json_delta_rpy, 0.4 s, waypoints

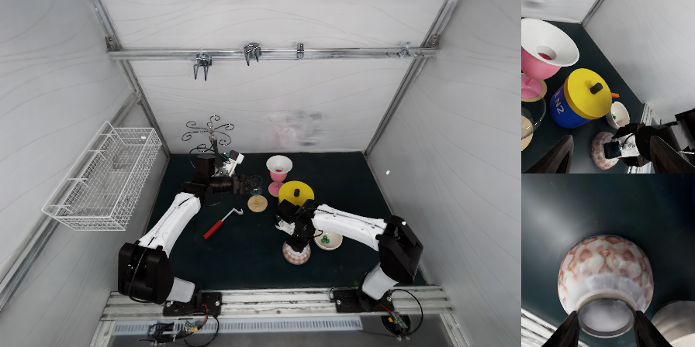R 186 -87 73, -1 -2 -100, 77 -64 1, 50. L 335 86 274, 25 -92 -31, -61 -40 68, 70. Camera -131 64 888, 64 -1 -77, -2 -100 0

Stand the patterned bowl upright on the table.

{"right": {"position": {"x": 3.9, "y": 20.6, "z": 117.0}, "rotation": {"roll": 18.9, "pitch": 11.3, "yaw": -12.8}, "grip": 0.43}, "left": {"position": {"x": -126.8, "y": 28.0, "z": 41.0}, "rotation": {"roll": -19.2, "pitch": 1.7, "yaw": -3.1}, "grip": 0.55}}
